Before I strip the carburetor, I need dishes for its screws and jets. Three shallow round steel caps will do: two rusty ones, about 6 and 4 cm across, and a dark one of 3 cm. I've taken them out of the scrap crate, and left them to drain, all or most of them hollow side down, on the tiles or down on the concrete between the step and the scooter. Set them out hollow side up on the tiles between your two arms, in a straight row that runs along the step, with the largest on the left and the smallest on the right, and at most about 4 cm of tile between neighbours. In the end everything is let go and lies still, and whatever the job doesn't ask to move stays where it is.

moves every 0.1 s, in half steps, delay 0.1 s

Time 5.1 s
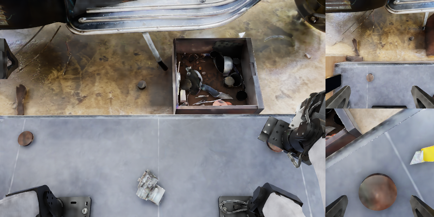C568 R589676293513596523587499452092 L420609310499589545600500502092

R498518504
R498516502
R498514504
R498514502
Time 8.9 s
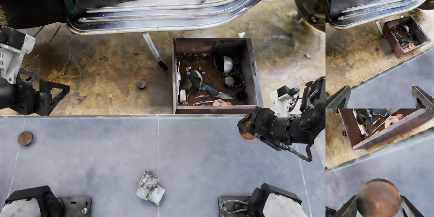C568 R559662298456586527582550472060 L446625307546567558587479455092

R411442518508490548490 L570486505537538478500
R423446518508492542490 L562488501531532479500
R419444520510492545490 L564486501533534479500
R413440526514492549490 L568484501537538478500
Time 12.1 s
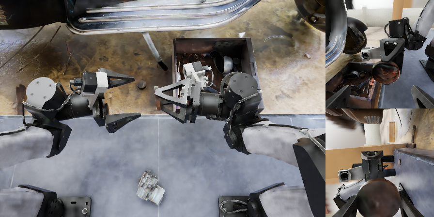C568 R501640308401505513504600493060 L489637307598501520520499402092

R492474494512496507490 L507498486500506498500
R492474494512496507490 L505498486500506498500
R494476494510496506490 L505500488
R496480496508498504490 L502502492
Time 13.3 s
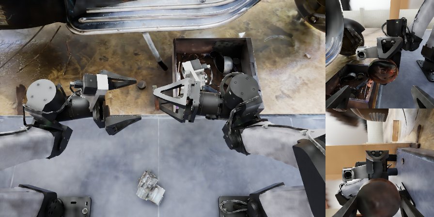C568 R500637307401502511502600497060 L490637305599500517517499401092

hold
R500498502
hold
hold
hold
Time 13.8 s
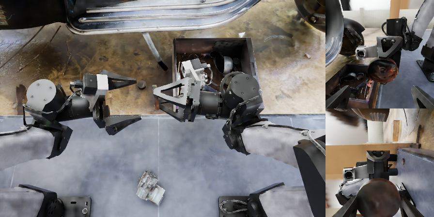C568 R500637307401502511501600498060 L490637305599500517517499401092

L514500501
L528500501
L536498504
L531496515
L525494525502490500500
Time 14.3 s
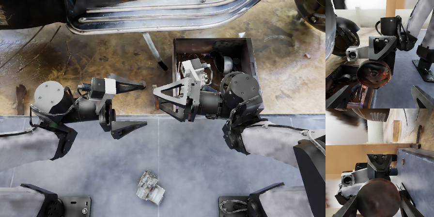C568 R500637307401502511502600498060 L495638302599501512512498401092

L521490529502490500500
L521488531504490500500
L515486531504490500500
L515490531504490500500
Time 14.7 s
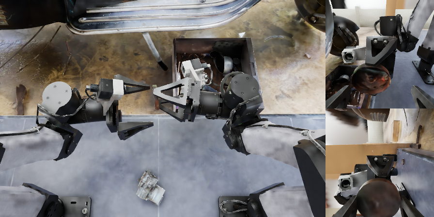C568 R500637307401502511502600498060 L498638302599501512512498401092

L517490531502490500500
L519490529502492500500
L513488529504492500500
L507490528504490500500
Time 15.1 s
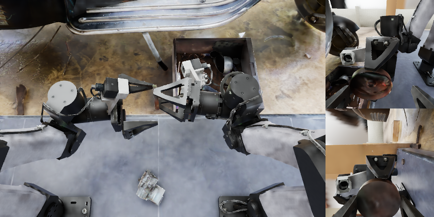C568 R500637307401502511502600498060 L500638303599501512512498401092

L503490526504490500500
L503490524504492500500
L503490524504492500500
L503490522504492500500
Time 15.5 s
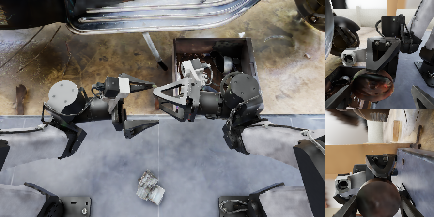C568 R500637307401502511502600498060 L500638304599501514514498401092

L503492520502494500500
L501496512
L500500506
hold
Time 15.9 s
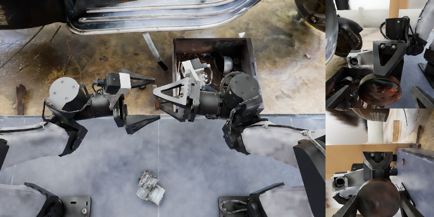C568 R500637307401502511502600498060 L501637306599501516516499401092

hold
hold
hold
L500500500500500500460
L500498500500500500460
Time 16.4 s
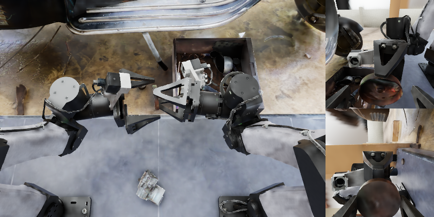C568 R500637307401502511502600498060 L501637306599501516516499401083

L500498500500500500478
L500498498500502500490
L500498498500502500490
L500500498500500500490
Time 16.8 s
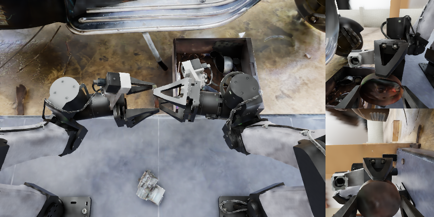C568 R500637307401502511502600498060 L501637306599501517517499401061

R500500502500500500520
R500500502500500500520
R500500502500500500513
L500494498
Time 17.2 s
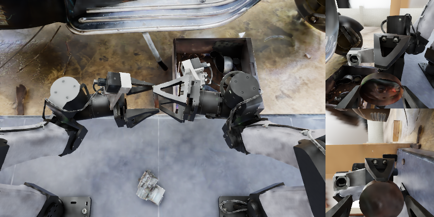C568 R500637307401502511501600498078 L501638306599502517517497401061

L500494498
L500494498
R510504498502500498500 L490494498502500504490
R522504497506500496500 L480496495500500508490
R540504492517500489500 L464502490495496520490
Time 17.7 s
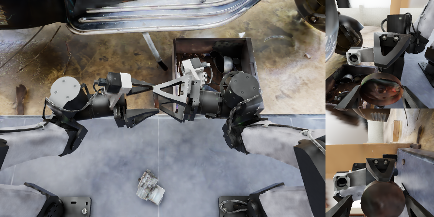C568 R500636307401502511501600500078 L501638306599503517517497401061

R560506491523502483500 L453508488491494530490
R561514487527500477500 L457528482484494539490
R555524482527498473500 L467546478476496547490
R545530484527496471500 L473568477468494553490
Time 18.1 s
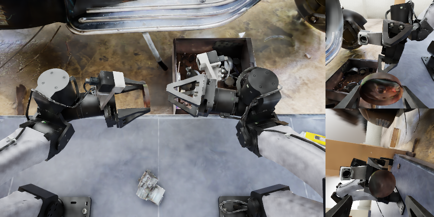C568 R509633308402507516510598519078 L495636305596517521521500402061

R541526486529496471500 L471576477465490554490
R537522486529496471500 L469574475467488555490
R535520484529496473500 L469568469471490555490
R535518484531496473500 L469558469474490553490
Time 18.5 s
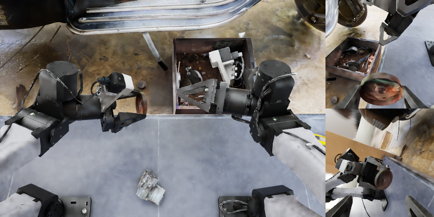C568 R516633308403516520523589538078 L491645303587544522528493404061

R535518486531498473500 L469552473476490553490
R535514488533498473500 L467548472478490551490
R537514490533500473500 L467546474478488551490
R536512492535502472500 L467550474476488553490
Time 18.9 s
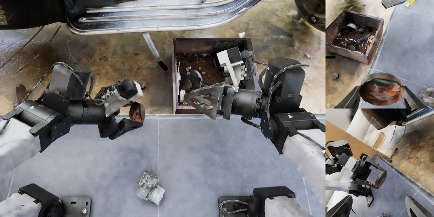C568 R520632307405523523532578554078 L488651301574564521534492406061

R536510494535502472500 L465552476476486553490
R536508494535502472500 L465552476474486553490
R538508496535502474500 L461550476474484553490
R538508494535502474500 L461548476474482553490
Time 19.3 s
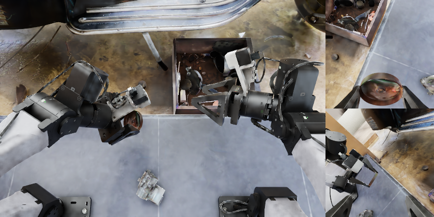C568 R525631307409529531542560568078 L485658298554582517539494408061

R536506494535502474500 L461544476476480551490
R534504494535502474500 L459544474476480553490
R534502496535502474500 L459542476476480553490
R536502496535502474500 L461548476476480551490
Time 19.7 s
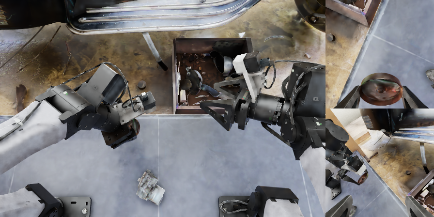C568 R532631307415533540551534579078 L482665295529595510545496411061

R534502498533502475500 L461550478478480547490
R524504495523500483500 L465538480482484535490
R518504495517500487500 L469532483487486527490
R514506495510500490500 L477528485489488522490
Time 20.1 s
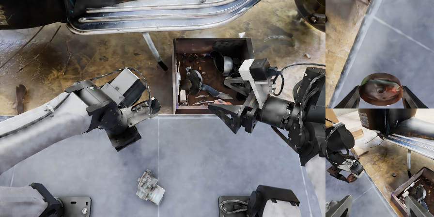C568 R536630308419534547554514583078 L479671294512599505550498413061

R512506495506500492500 L481526487489490518490
R512506495504500494500 L483526487489490516490
R510508496502500494500 L484520489491492514490
R510506496502502496500 L486520489493492514490
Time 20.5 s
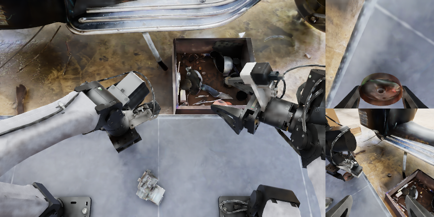C568 R538630308420535550555506584078 L478675293507600502552498415061

R508504494 L488518489493494512490
R508504494500502498500 L490518492493494512490
R508506496500502498500 L490518494494492510490
R506508496 L490518494496492510490
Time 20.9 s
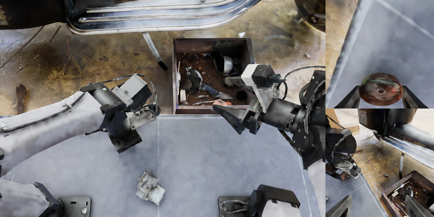C568 R538629308421534551555501584078 L478677293504600501552499415061

R506510496 L492514496496494508490
R504510496 L492510496496494506490
R504510494494502502500 L492508494496494506490
R504510494492500502500 L492506496498494506490
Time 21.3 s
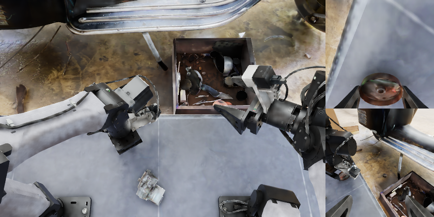C568 R539629308422534552555498584078 L478678292502600500553499415061

R504510494492502502500 L492506496498494506490
R502510496492500502500 L492506496496494506490
R498506496494500502500 L492506496496496504490
R498506498 L496502496
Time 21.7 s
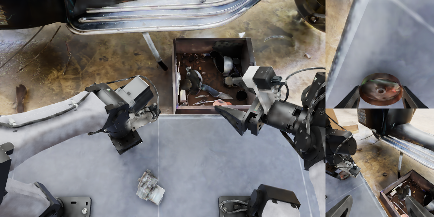C568 R539629307422535552555500583078 L477679292501600499554499416061

hold
hold
hold
hold
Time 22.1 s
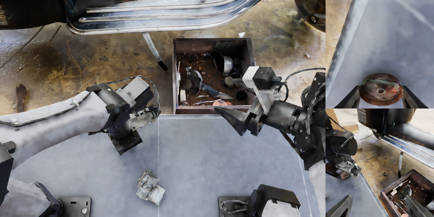C568 R539630307422535552555500583078 L477679292501600499555499416061

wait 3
L498498498500500502514
L498498498500500502513
L496500498500500502509
L496502496
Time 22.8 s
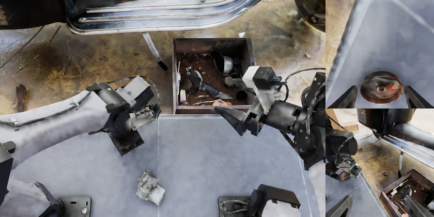C568 R539630307422535552556501583078 L478678293501600500555499416072

L494502494
L496502494
L496490496500496502500
L496480496502492500500
L500462504506482498500
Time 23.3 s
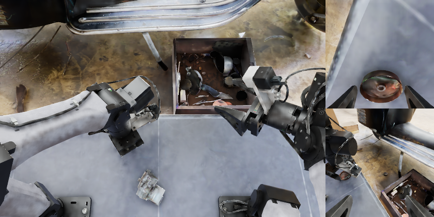C568 R539630307422535552556501583078 L477678292499600499556499417072

L503444514510474496500
L509444530516462495500
L508452536516454495500
L504474544516448495500
